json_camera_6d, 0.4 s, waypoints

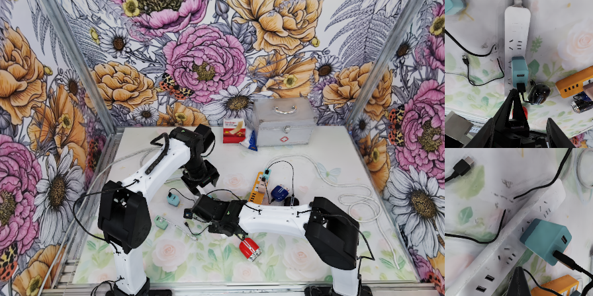R -20 230 879, -16 11 98, 12 -98 13, 0. L -54 139 837, 23 68 70, 77 -56 30, 56. Camera 881, 0 -65 -76
{"right": {"position": [-0.020, 0.230, 0.879], "rotation": [-0.979, -0.142, -0.143, 0.124, -0.984, 0.128], "gripper": 0.000}, "left": {"position": [-0.054, 0.139, 0.837], "rotation": [-0.596, -0.469, 0.652, 0.770, -0.564, 0.298], "gripper": 0.056}}

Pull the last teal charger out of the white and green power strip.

{"right": {"position": [-0.022, 0.222, 0.872], "rotation": [-0.973, -0.163, -0.163, 0.147, -0.984, 0.104], "gripper": 0.000}, "left": {"position": [-0.045, 0.139, 0.845], "rotation": [-0.594, -0.452, 0.666, 0.766, -0.570, 0.297], "gripper": 0.056}}
